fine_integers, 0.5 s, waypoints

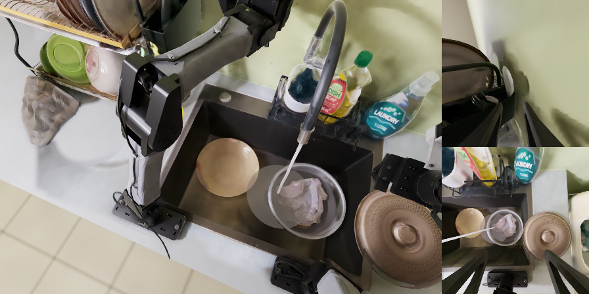R 233 -278 453, 46 0 -89, -1 -100 -1, 91. L 506 219 590, 51 86 0, 86 -51 -2, 36. Camera -38 4 907, 41 16 -90, 37 -93 1
23288,-27777,45305,-30489,167,-7390,9148,50570,21928,59010,-15982,-8930,-15735,3589

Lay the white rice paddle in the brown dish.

23294,-27777,45311,-30488,162,-7401,9166,52977,26720,58309,-14623,-10166,-14355,3652
